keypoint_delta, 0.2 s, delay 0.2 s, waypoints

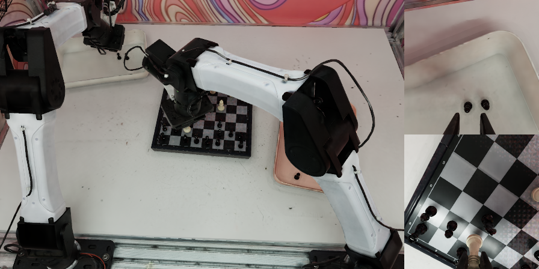R -47 643 437, -8 98 16, 89 0 46, 12. L -260 644 715, 8 85 52, 98 3 -20, 17. Camera 708, -1 85 53, 100 1 0

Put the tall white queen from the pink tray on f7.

R500500501506500502493500495 L495506503500498500509499499
